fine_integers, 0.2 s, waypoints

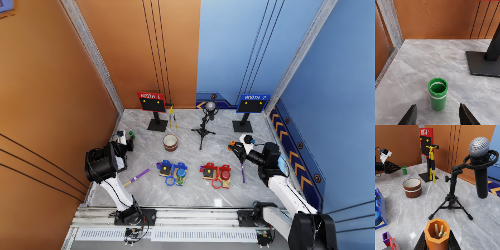R 300 -181 204, 64 75 -18, 76 -65 1, 21. L 433 432 68, 97 -2 -26, -2 -100 0, 48. Camera -122 41 892, 63 1 -78, 1 -100 -1
30030,-18137,20405,-18744,-8738,-15750,2132,43291,43155,6826,24814,-240,19010,4835

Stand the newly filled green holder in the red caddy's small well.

30064,-18137,20332,-18680,-8816,-15680,1545,44691,43172,7226,24188,-131,20101,4836
